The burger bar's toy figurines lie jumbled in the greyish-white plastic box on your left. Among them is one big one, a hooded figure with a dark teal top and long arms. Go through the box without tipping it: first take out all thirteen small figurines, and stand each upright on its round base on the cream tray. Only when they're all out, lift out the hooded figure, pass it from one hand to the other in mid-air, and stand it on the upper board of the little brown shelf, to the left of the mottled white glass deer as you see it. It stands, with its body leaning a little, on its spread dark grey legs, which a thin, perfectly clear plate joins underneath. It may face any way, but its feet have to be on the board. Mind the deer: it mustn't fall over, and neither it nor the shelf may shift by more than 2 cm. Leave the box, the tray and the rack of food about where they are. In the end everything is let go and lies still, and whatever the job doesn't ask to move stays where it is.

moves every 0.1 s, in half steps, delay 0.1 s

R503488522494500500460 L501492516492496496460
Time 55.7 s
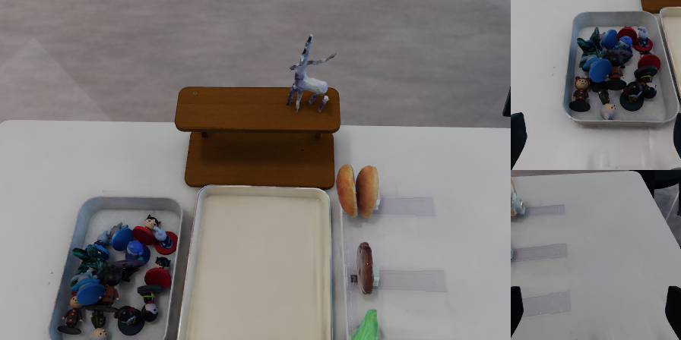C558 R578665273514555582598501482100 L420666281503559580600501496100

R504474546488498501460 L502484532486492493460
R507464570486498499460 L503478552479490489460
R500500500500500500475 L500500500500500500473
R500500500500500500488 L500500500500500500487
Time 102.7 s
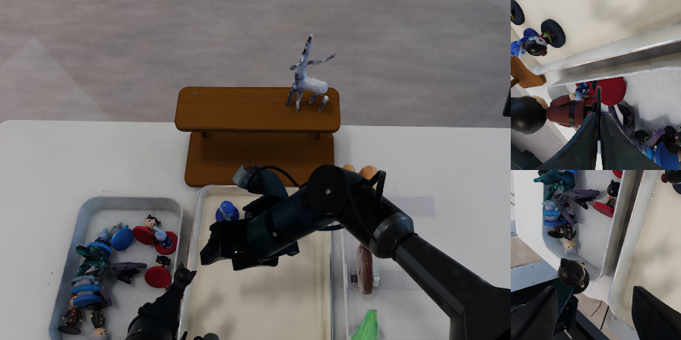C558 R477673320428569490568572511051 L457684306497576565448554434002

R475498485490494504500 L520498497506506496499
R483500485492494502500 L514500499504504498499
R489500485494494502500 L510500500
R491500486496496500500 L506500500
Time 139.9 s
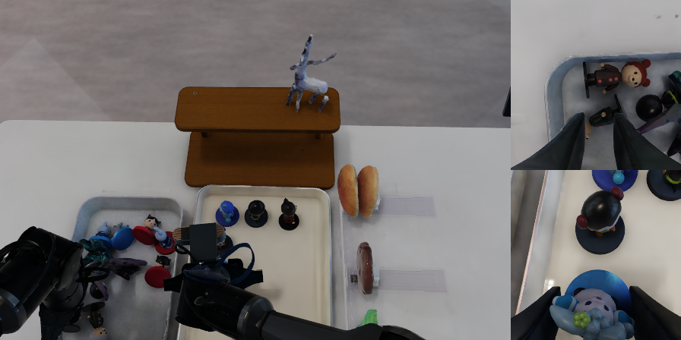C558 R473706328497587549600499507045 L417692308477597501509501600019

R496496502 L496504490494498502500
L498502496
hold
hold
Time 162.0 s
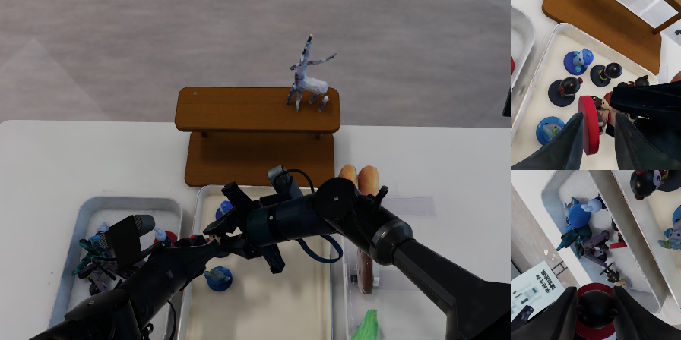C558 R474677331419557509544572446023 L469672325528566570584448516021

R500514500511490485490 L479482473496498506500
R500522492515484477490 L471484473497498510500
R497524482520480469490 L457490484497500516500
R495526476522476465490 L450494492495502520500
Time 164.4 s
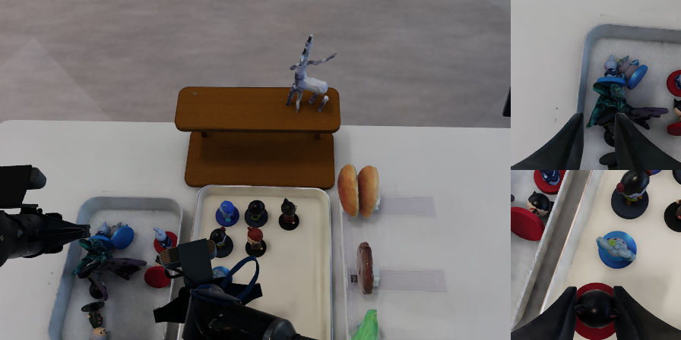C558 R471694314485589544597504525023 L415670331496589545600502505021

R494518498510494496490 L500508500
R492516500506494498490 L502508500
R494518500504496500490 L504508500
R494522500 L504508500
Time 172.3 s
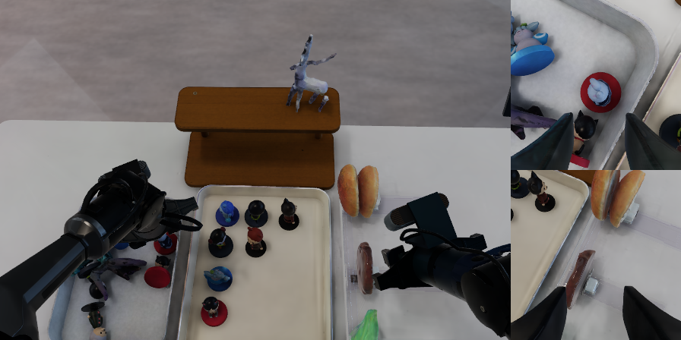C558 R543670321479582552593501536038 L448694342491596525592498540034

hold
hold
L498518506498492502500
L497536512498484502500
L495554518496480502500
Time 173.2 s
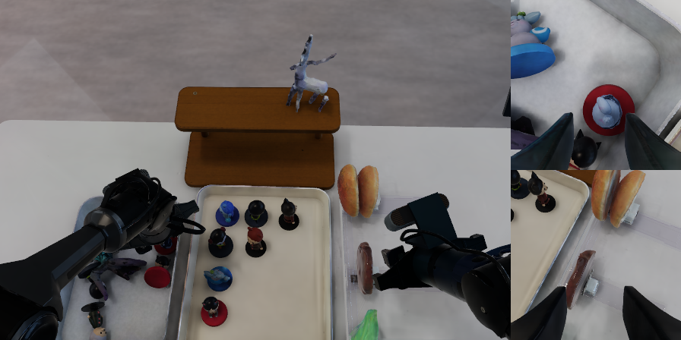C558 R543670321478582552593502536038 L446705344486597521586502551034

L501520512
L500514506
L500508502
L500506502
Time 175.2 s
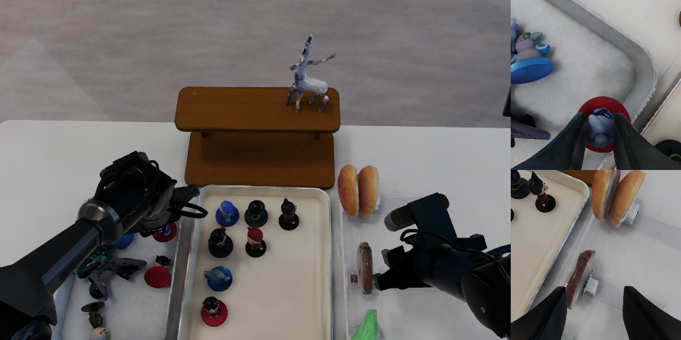C558 R543670321478582552593502536038 L450693346486596524587500549018

L580466458500512496490
L582470458500510496490
L584472458500510496490
L558476467500506496490
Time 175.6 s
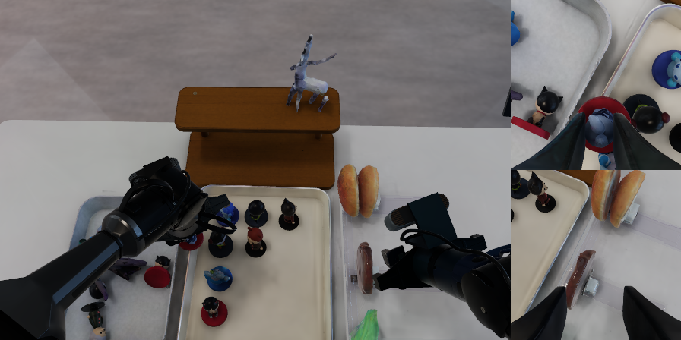C558 R543670321478582552593502536038 L462690340489596525591499542018

L558484467498506496490
L566490463498508498490
L580492456498510498490
L558492465498508498490
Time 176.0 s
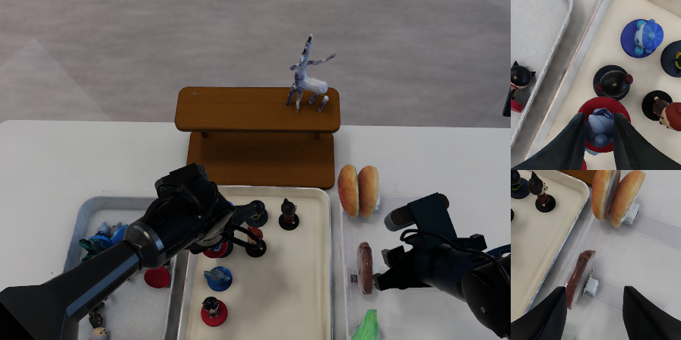C558 R543670321478582552593502536038 L473689336492596526593498538018

L551504469498506500490
L549512472496504500490
L551518469496504500490
L537510476
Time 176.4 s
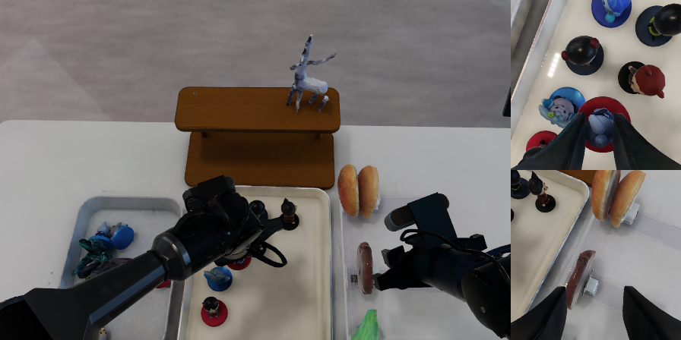C558 R543670321478582552593502536038 L482691331493596526594498534018

L521512485
L514516491500502500490
L510518494
L508518494
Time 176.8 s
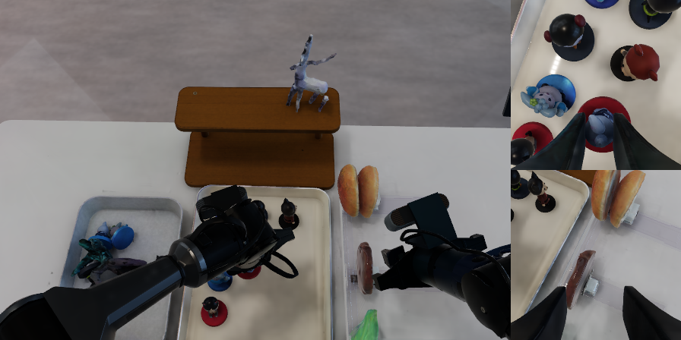C558 R543670321478582552593502536038 L485695329492597524594499534018

L506516494
L504514494
L504508494
L504508494
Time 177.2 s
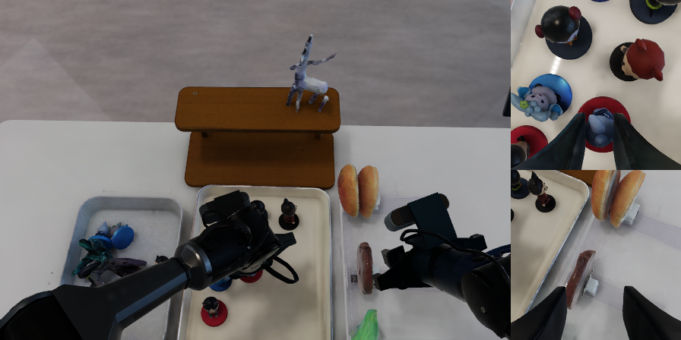C558 R543670321478582552593502536038 L486698329492597524594499533018

L504510494
L504508494
L504504494
L504498494
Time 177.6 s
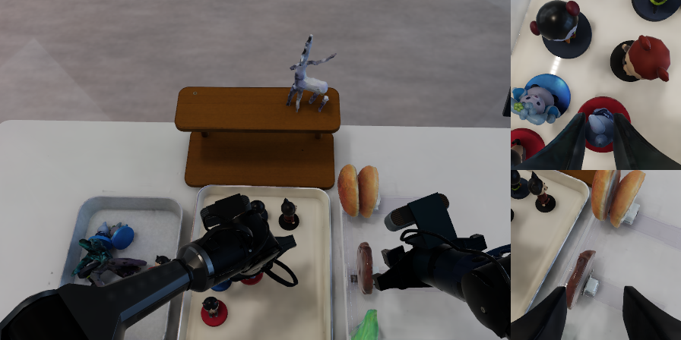C558 R543670321478582552593502536038 L486700329492597524594499533018

L504496496
L502494494
L502494496
L500496496
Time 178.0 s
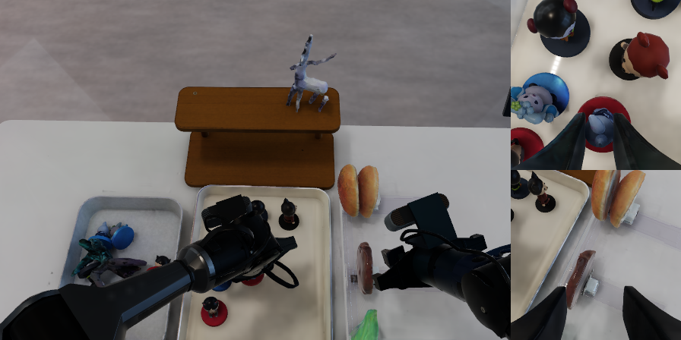C558 R543670321478582552593502536038 L486701329492597524594499533018

L500494498
L498494500
L500494500
L500496500
hold
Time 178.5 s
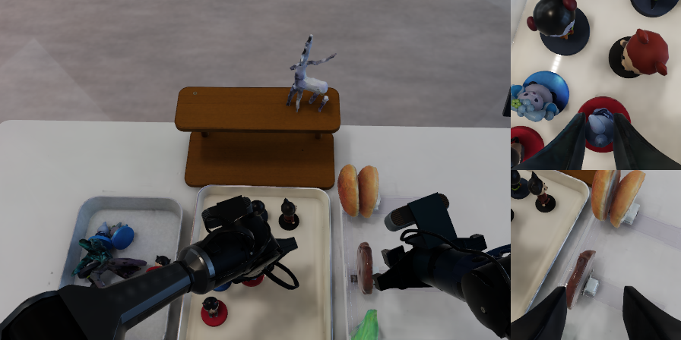C558 R543670321478582552593502536038 L487700328492597524595499533018

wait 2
L502512502
L502526502498500502490
L502534500
L502542500
L502536500
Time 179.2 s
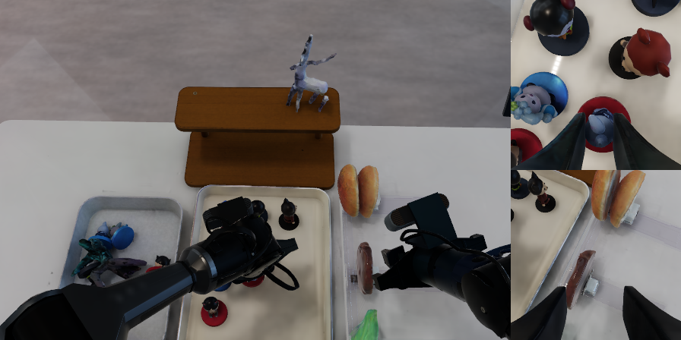C558 R543670321478582552593502536038 L487702328492597524595500532018

L502528500
L502518500
L500514500
L500512500500500500516
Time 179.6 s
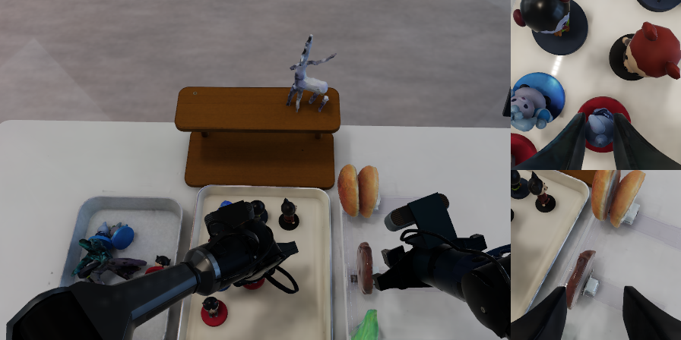C558 R543670321478582552593502536038 L487705328492597524595500533018

L500512500498500500516
L500512500498500500512
L500510500
L500508500
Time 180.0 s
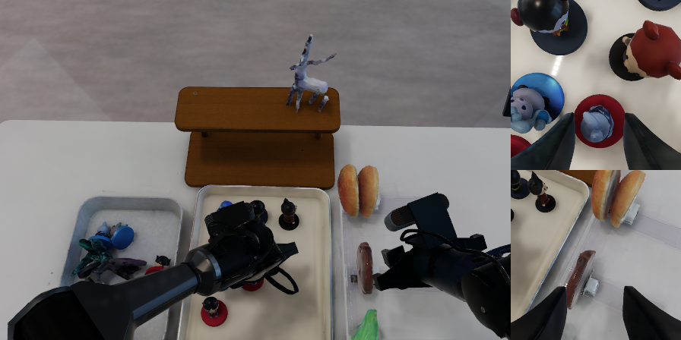C558 R543670321478582552593502536038 L487706328492597524595500532033

L500504500
L500490498
L500478496
L500456492
L503432490
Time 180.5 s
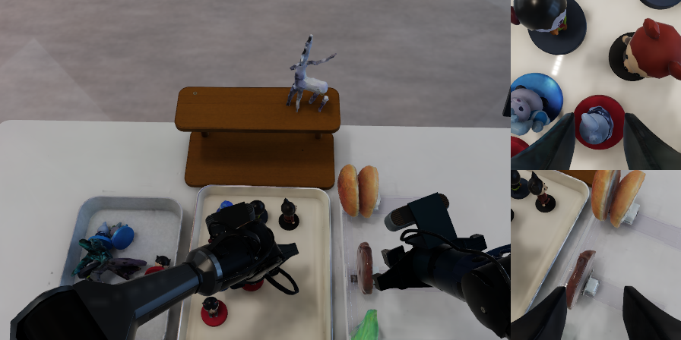C558 R543670321478582552593502536038 L487706329491597524595500532033

L493424488498490496500
L481430489496482494500
L464450494492470490491
L450466500487462487491
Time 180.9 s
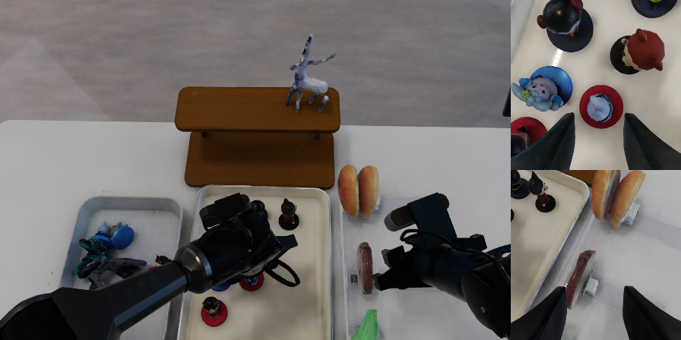C558 R543670321478582552593502536038 L486696327492597523593499536031

L440476505487456485495
L438482501485454485500
L438484499485454485500
L440484499487454485500
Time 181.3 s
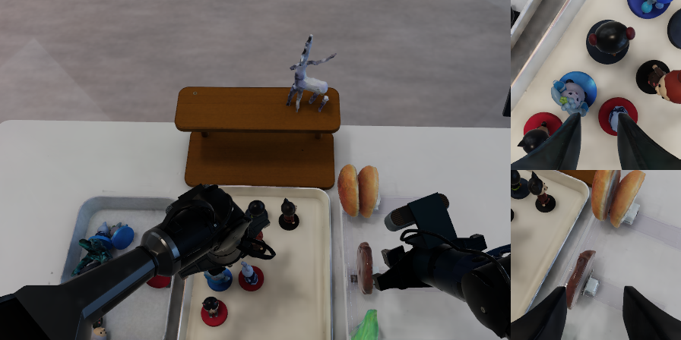C558 R543670321478582552593502536038 L477693329496599516582494556024

L442484499487454485500
L444484499487454485500
L444484499487454485500
L444482499487454485500
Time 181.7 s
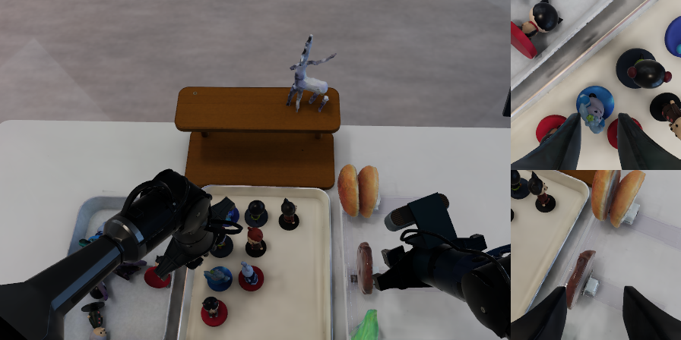C558 R543670321478582552593502536038 L468692331501600510565492576024

L446482499489454485500
L448482497489454485500
L450484496489454483500
L450484496489454483500
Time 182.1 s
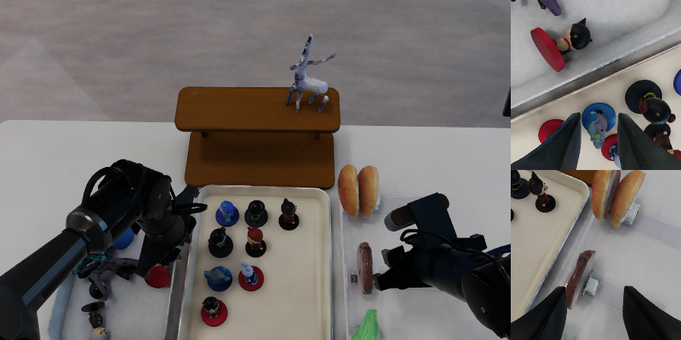C558 R543670321478582552593502536038 L459690332507600506543491590024

L450484496489454483500
L450484496489454483500
L452484498491454482500
L454484498491454482500
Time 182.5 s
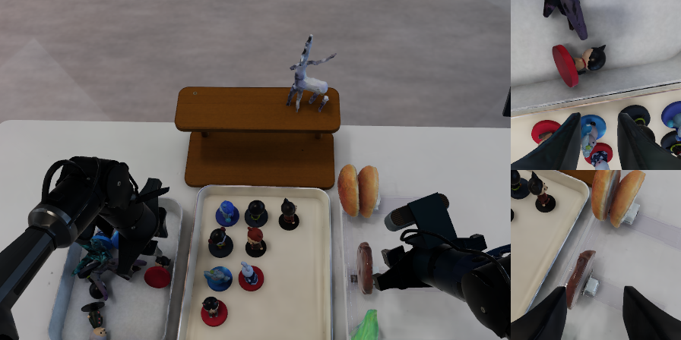C558 R543670321478582552593502536038 L450688333515599505518493598024

L470486495493468486500
L474490493491472488500
L476492491491474488500
L482494491492478490500
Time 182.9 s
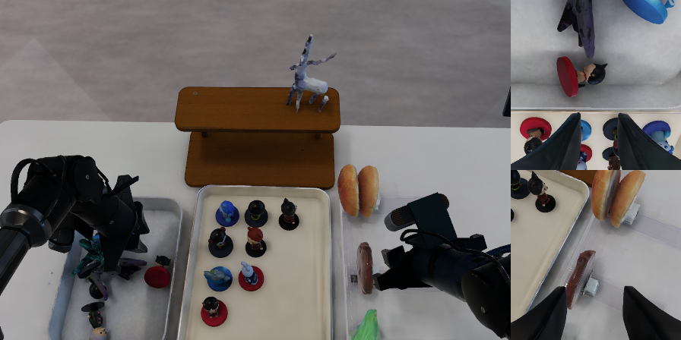C558 R543670321478582552593502536038 L443687334520598505499495600024

L491500486492486492500
L499504484492492494500
L503508482490496497500
L503510484490496497500
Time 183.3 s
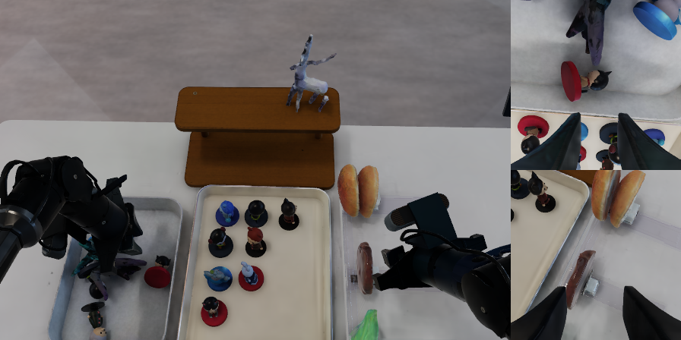C558 R543670321478582552593502536038 L442688333523597504492498600024

L503508486490498497500
L505512484490498497500
L505512484490500498500
L505510486492500498500
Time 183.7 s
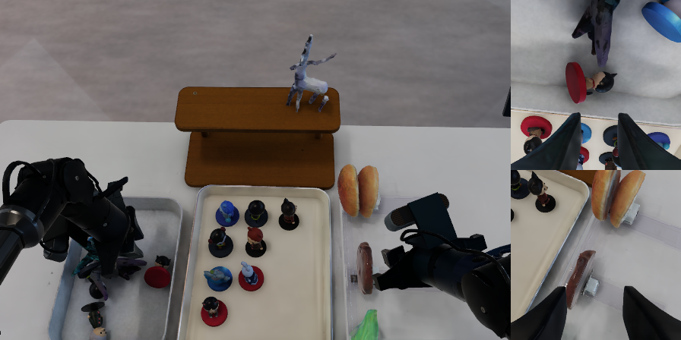C558 R543670321478582552593502536038 L442690332523597502491500600024

L503506488492500498500
L503502490494498498500
L503500490
L503500490
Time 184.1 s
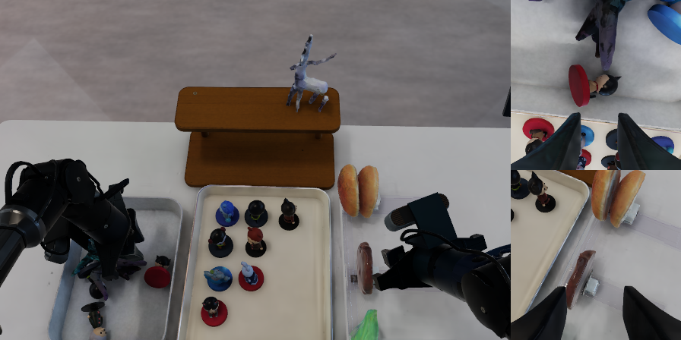C558 R543670321478582552593502536038 L442691332523597500491502600024

L503500490
L504500492
L502500494
L502500498
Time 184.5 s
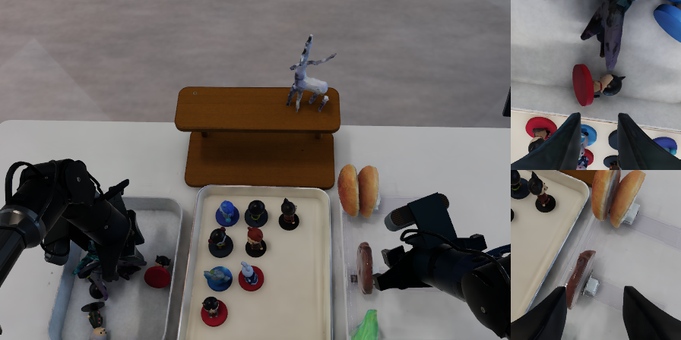C558 R543670321478582552593502536038 L442691331523597499490503599024

hold
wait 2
L506518498498502500500
L510538494496502498500
L516560491494504498500
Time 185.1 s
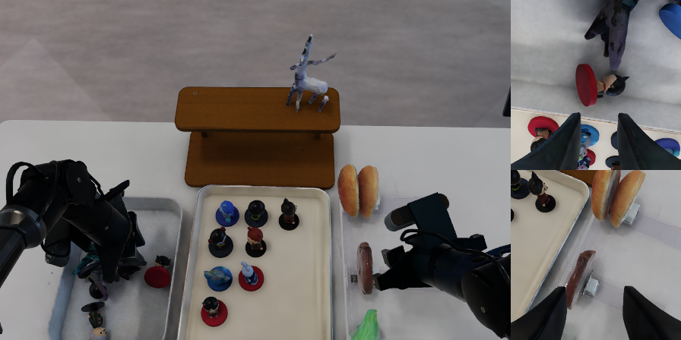C558 R543670321478582552593502536038 L442692330524597497490506599024

L520570493
L518562499
L516552503504502500500
L512534507
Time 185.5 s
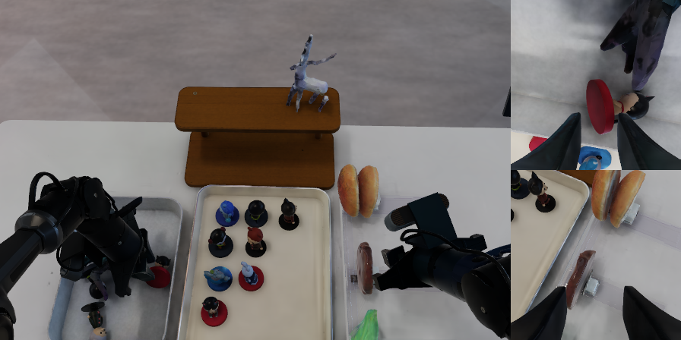C558 R543670321478582552593502536038 L445702327524597492491510599024

L508522508
L504512508
L504506508
L502504506
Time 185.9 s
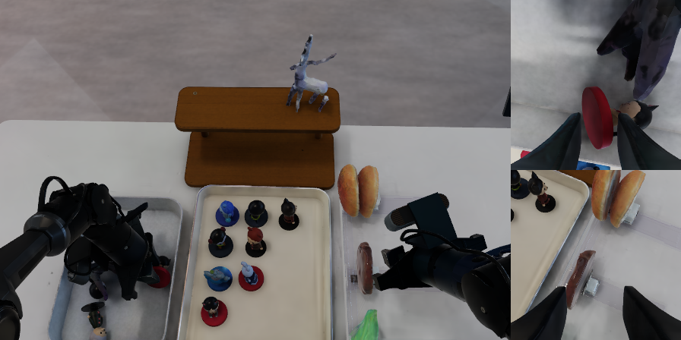C558 R543670321478582552593502536038 L446706327524597493490510599024

L502504506
L502504506504504500476
L502502508504502500476
L502502506502502500491
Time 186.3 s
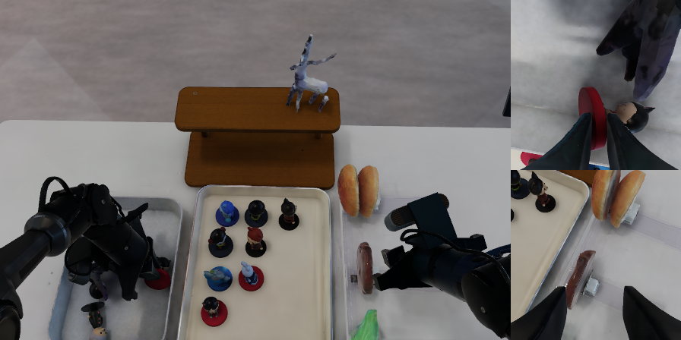C558 R543670321478582552593502536038 L446706327524597493491509599010

L502502504502502500491
L502502504502502500491
R492500500504496500500 L500490504
R482500499510492500500 L498478504
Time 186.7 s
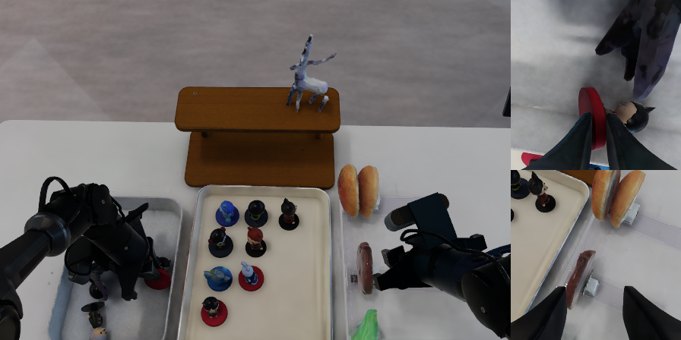C558 R543670321478582553593502536038 L446706327524597493492509599010

R466500498518486499500 L496454504
R456500496524480499500 L492432504
R450500496526478499500 L490418498502504500492
R446500495528476501500 L486416495502510500492
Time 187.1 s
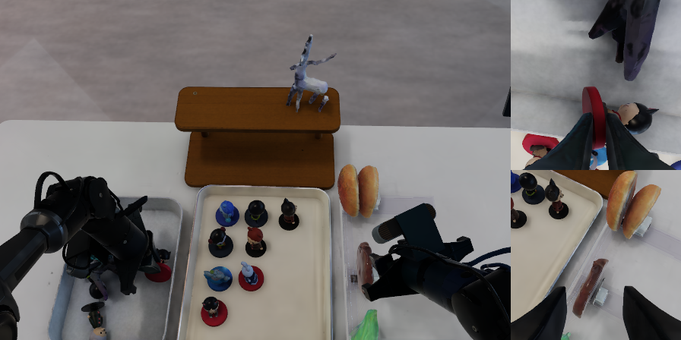C558 R538671320474577558590498543038 L447700329526596494493508599009

R442500495528476503510 L489436489508522498492
R440498495528474505510 L495456484512534495492
R436498495526474507505 L499470484516542493492
R436498493526472509500 L503478480516544493492
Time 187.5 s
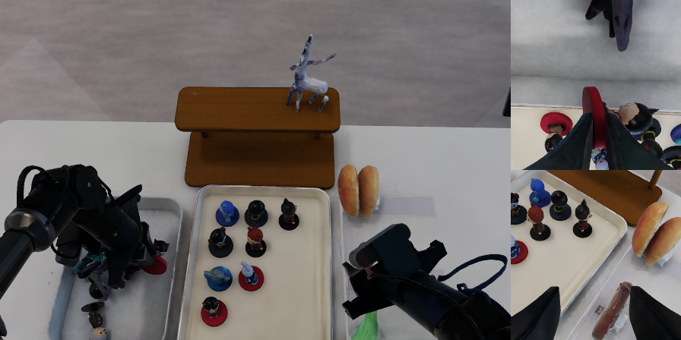C558 R528672319464568564584492554047 L447692328527596496506502600009

R432500493525472511500 L507480478516544491492
R431504491521472511500 L507480480518544491492
R427506492519470513500 L507480484522544491492
R427506490517468513500 L509480484522542491492
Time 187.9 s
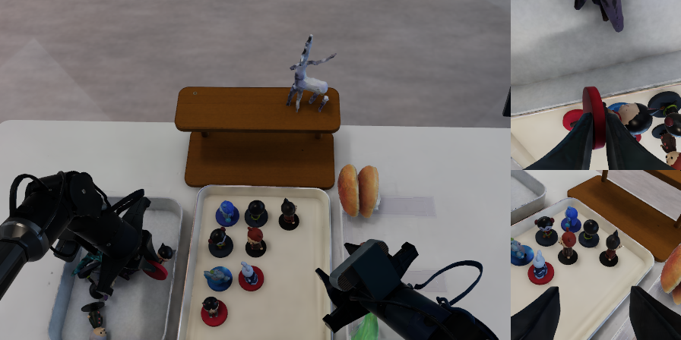C558 R518671318451556566576490565047 L448690325530595496532493595009

R427506490511466515500 L509480486524542491492
R425506486507464518500 L511480487524542493492
R425510482503464518500 L511480487526544493492
R431510485503466518500 L513480485526544493492
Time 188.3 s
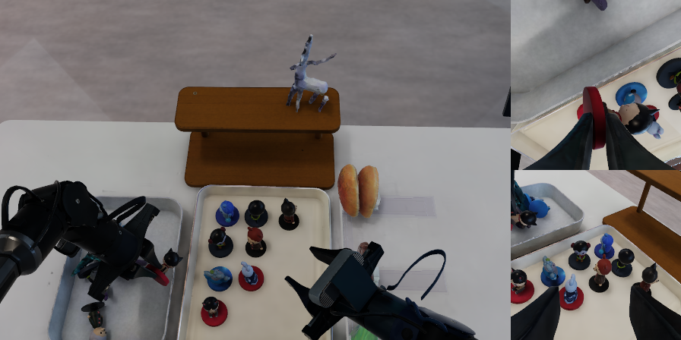C558 R506672316434546560564491577047 L450689322534594499553481583009

R435508489499470520500 L513480485526544493492
R437506491499470520500 L513480485526544493492
R437502491497470520500 L513480487528544495492
R440498493497470520500 L513480487528542495492
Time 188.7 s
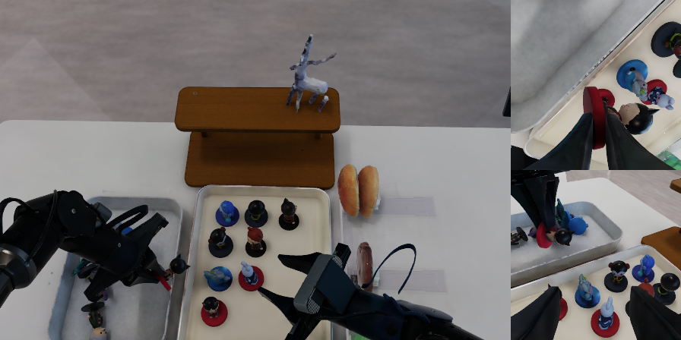C558 R495674314420538547550498586047 L453687320538592502570469564009

R442500493495468520500 L513480487528542495492
R444500493493468520500 L513480485528542495492
R448502493493470518500 L513480485530542495492
R456500492493474516500 L511482487528538495492
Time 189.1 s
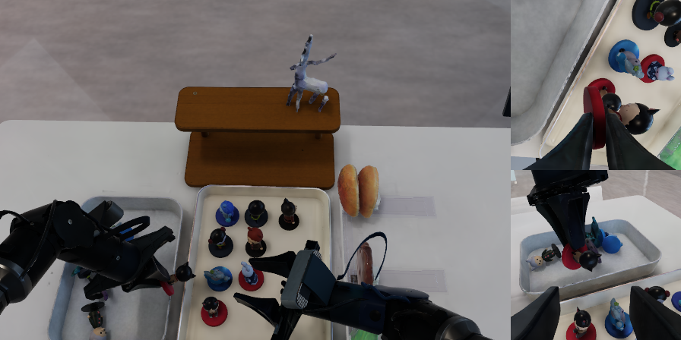C558 R486674313410530531534506594047 L455685317542591505582460541009

R468500496495480512500 L510484492522528497492
R474502497494484508500 L508484492520526497492
R478506499496488506500 L508484492520524497492
R480508499496490504500 L508484492520524497492
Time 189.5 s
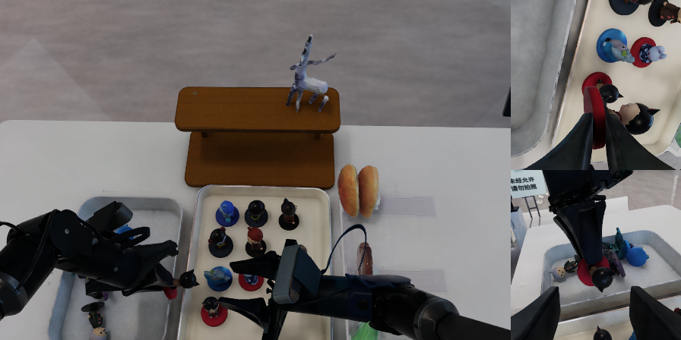C558 R480674311405524520523512597047 L456684316545589508587455521009

R486506499498492502500 L506484496516518497492
R486508499498494502500 L508484494516520497492
R484510497498494500500 L508484492520524499492
R486510499 L508484492520524499492
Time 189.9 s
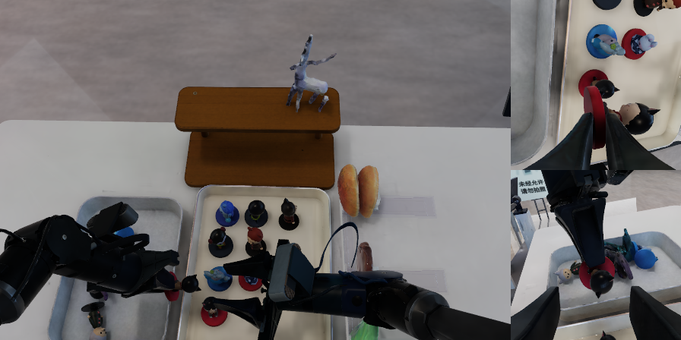C558 R478676311404523516520514597047 L458683315546588509588453506009

R488506499 L506486494516520497492
R490506497 L506486496514514497492
R490504497 L504488498510508498492
R492504498 L500488498508504498492
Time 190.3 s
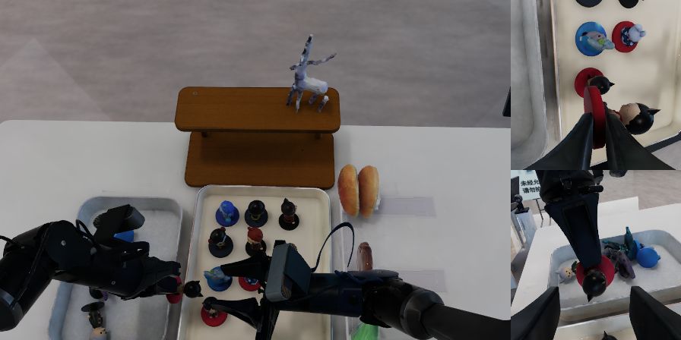C558 R477677311404523515519514597047 L459682314548587510588452493009

R494502500 L500490500
R494502500 L500490500
R494502500 L498490500
R494502500 L498490500
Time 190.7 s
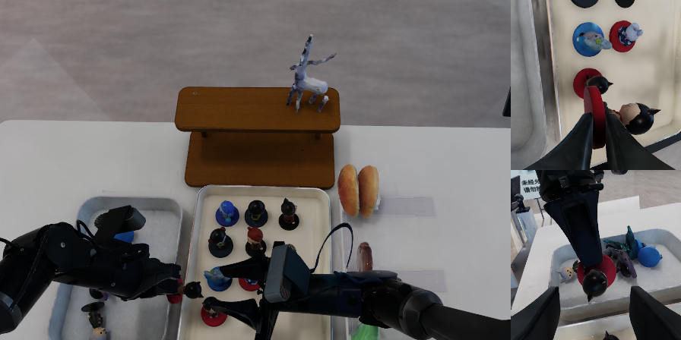C558 R477677311404524515518514597047 L459682313549587511587452491009

R496500500 L498492500
L498496500
hold
hold
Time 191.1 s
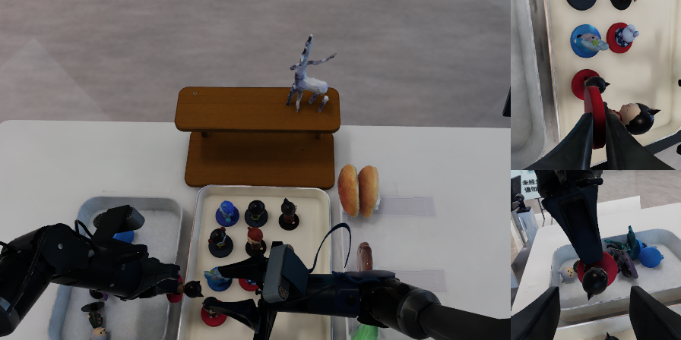C558 R476677311404524514518514597047 L459681313549586512587452490009

hold
R494502500506496492500
R490504500511492483500
R484510501519488471500
R484518503524488463500
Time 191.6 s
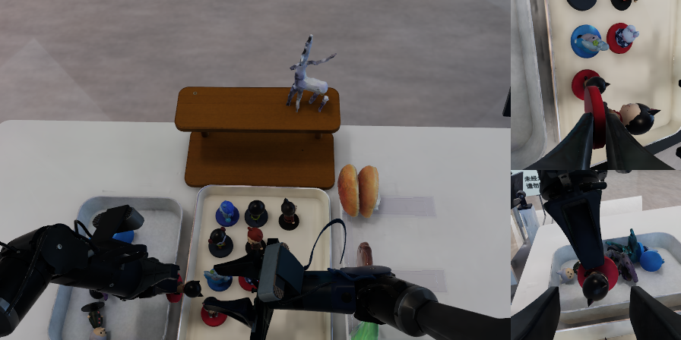C558 R474676311404526512515510598047 L459681313549586512587452490009

R482518503528488461500
R484514505528490461500
R482514507524492467500
R482514509519496475500
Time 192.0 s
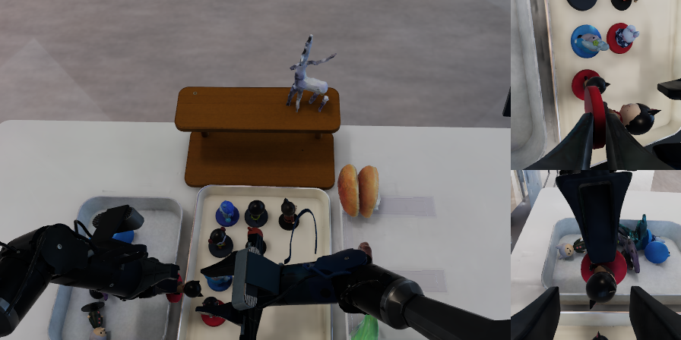C558 R470679310410543508506494600047 L459681313549586512587452490009

R487512511513498481500
R491516510507502488500
R493518510504504492500
R491516510504504496500
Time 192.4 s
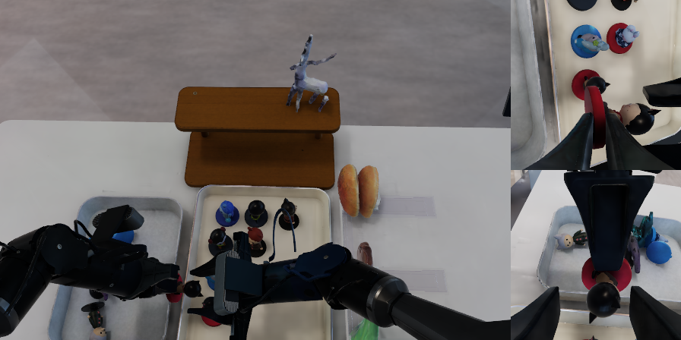C558 R467680310414550508502488599047 L459681313549586512587452490009

R489514513504504496500
R495508512504504498500
R497506512
R497508512
